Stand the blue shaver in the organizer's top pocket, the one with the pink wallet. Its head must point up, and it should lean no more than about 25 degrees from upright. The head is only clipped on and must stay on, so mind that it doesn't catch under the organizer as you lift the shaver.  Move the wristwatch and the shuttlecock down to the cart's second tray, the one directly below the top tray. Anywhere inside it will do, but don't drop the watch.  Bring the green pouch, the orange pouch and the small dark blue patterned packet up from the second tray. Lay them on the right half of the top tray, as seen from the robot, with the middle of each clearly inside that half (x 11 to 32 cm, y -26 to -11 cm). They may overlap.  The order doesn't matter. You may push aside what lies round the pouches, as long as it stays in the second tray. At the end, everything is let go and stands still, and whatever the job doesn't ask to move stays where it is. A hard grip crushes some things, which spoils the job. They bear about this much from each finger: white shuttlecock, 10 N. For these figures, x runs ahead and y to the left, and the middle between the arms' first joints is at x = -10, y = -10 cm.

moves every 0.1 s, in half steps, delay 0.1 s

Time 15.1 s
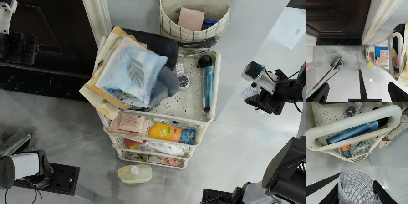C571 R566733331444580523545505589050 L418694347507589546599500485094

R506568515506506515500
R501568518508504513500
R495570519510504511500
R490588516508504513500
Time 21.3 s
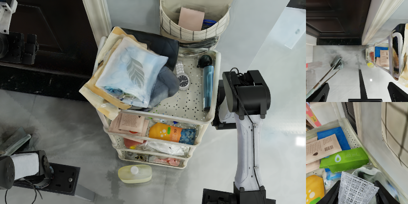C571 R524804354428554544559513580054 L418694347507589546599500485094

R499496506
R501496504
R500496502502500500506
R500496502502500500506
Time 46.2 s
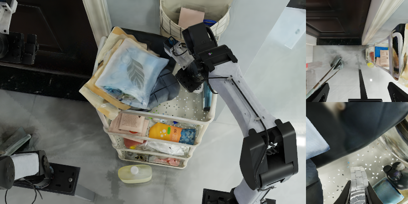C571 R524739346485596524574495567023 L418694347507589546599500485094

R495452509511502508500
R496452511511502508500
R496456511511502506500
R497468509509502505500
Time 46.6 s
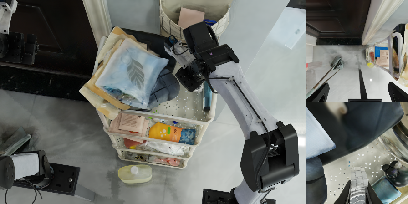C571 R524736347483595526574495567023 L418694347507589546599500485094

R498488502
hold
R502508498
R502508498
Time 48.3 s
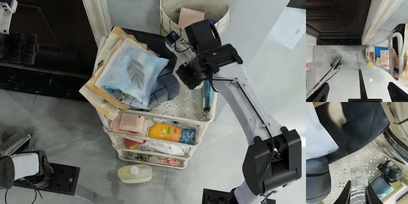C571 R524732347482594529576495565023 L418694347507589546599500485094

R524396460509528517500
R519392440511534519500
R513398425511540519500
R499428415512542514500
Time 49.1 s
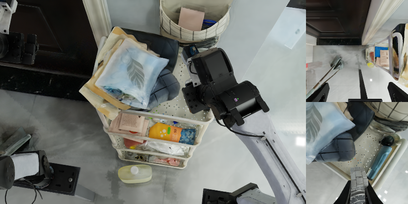C571 R525712326480588543592502540023 L418694347507589546599500485094

R497494430512548500500
R499492429514550500500
R503494429514552500500
R506496432514554498500
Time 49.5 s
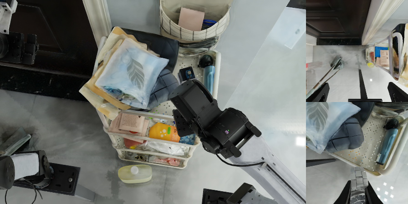C571 R520712312486587548597502526023 L418694347507589546599500485094

R507514440516552498500
R508530446518552497500
R506544450517550495500
R510526474518540497500
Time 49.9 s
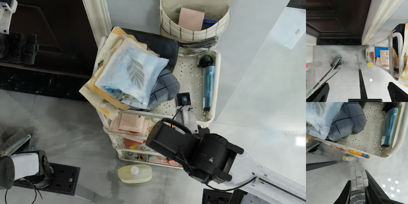C571 R517716298494586551600501509023 L418694347507589546599500485094

R507536495518534497500
R505548503518526497500
R498568502517520495500
R490550504518512497500
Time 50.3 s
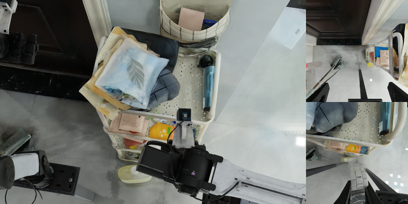C571 R517725294503585553600500496023 L418694347507589546599500485094

R485548508518510501500
R480550511519508503500
R479568509518506499500
R483550511518506497500
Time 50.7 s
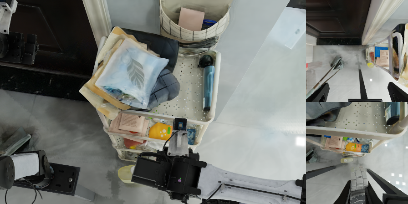C571 R515736292504584554600500491023 L418694347507589546599500485094

R480550511518504499500
R478552512518504501500
R479568507518504499500
R485552508516504498500
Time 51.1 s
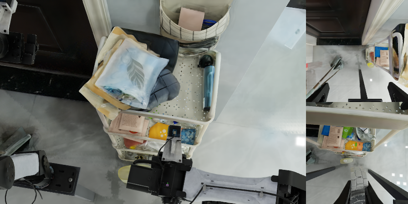C571 R512748291506584554599500490023 L418694347507589546599500485094

R480550511518504501500
R478552512519504503500
R479570507518504499500
R485552508518502497500
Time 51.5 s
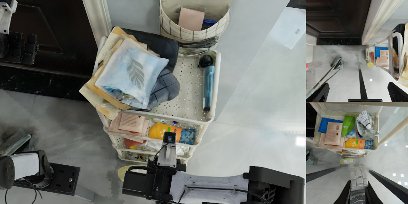C571 R509759290507583555599500488023 L418694347507589546599500485094

R480550513518502499500
R475552518518502501500
R475568518520502499500
R486550514518500497500
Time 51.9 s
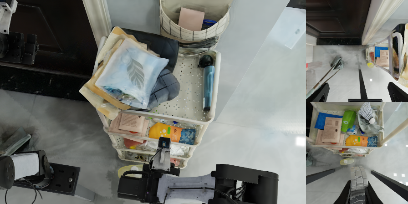C571 R506770290508582556599500486023 L418694347507589546599500485094

R478544526520498499500
R466542540520498501500
R459554551522496499500
R467536546520496497500
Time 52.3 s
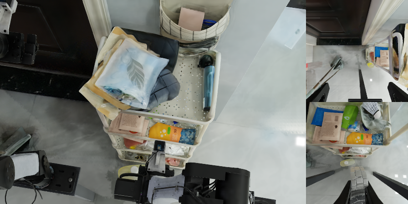C571 R503781291509581558599500485023 L418694347507589546599500485094

R457520559522494499500
R448512571524492498500
R444520584526490496500
R462514569521492493500
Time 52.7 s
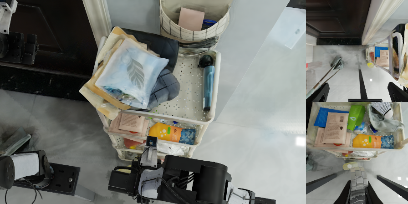C571 R496787298506580560599503486023 L418694347507589546599500485094

R466510568521490491500
R461506575521490491500
R455512588521490491500
R468506570521492491500
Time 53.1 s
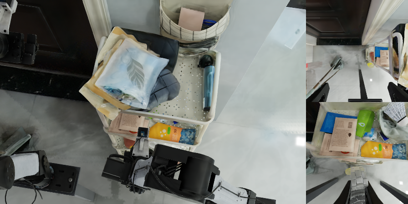C571 R490791307504578563599503489023 L418694347507589546599500485094

R472506569517492491500
R471508571515492492500
R464514581515492494500
R467516584512494496500
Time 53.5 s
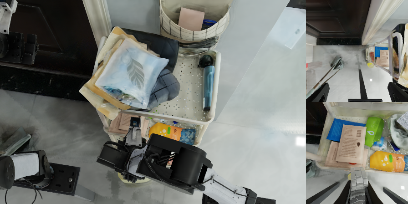C571 R484794317502576565600504492023 L418694347507589546599500485094

R471514571508494497500
R471514559506494497500
R473512549504494497500
R480512538503496495500
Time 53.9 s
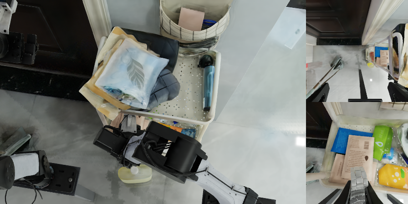C571 R480796327501575567600505493023 L418694347507589546599500485094

R487512530503496495500
R490512526503496495500
R492512524503498495500
R492510526
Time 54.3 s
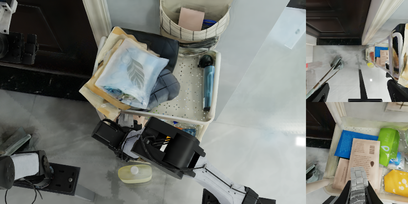C571 R478797331499575566600506495023 L418694347507589546599500485094

R490508526
R492508526
R495510521503498495500
R500510514503498495500
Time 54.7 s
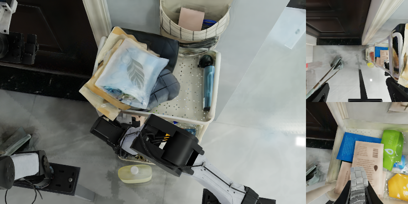C571 R476798334498575566600507495023 L418694347507589546599500485094

R502508510503498495500
R501506508505500495500
R501506508505500495500
R501506508505500495500
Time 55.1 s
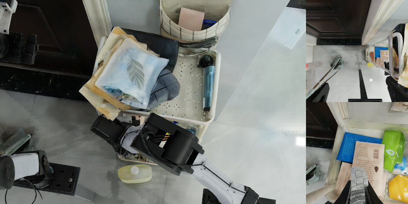C571 R476799335498576565600507496023 L418694347507589546599500485094

R501504508505500495500
R499498508506502497500
R499492508506502499500
R499492508
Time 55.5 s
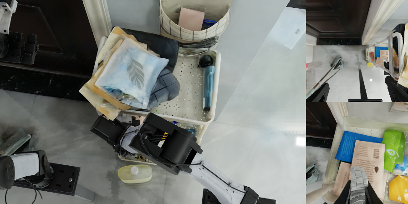C571 R476800335499576565600505496023 L418694347507589546599500485094

R503496504
hold
hold
hold
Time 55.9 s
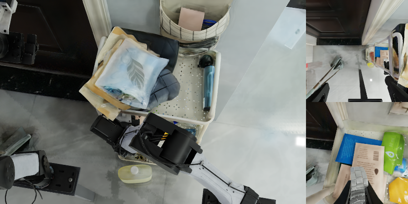C571 R476799336499574567600505496023 L418694347507589546599500485094

hold
R505512503500500500490
R509524509
R514534510
R518540511
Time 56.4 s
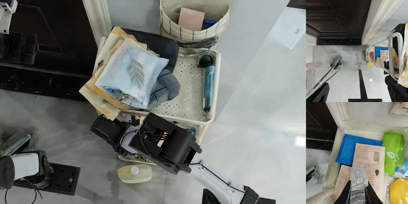C571 R476801337499574567600505496023 L418694347507589546599500485094

R511534508
R503526504
R498516500
R494506501
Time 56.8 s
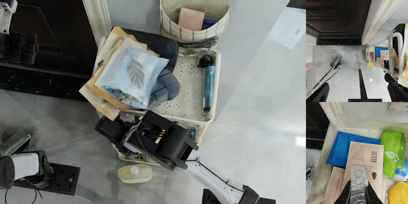C571 R479806338501574567600504495023 L418694347507589546599500485094

R494502501498498502509
R494502501
R496502501
R496502499
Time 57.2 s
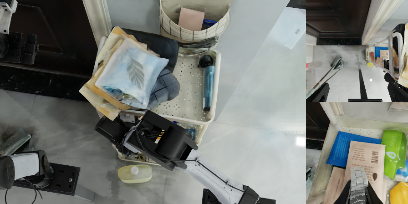C571 R478806338500574567600504495023 L418694347507589546599500485094

R498504498
R498504498498500500514
R498504498
R500504498498500500496
R505508493496500499488
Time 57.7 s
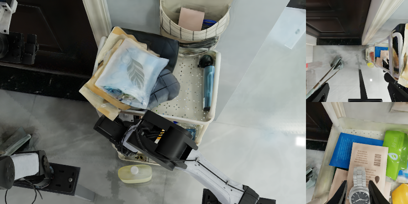C571 R477805339499573568600505495034 L418694347507589546599500485094

R507510493496500499492
R507510493
R507508493
R509508493
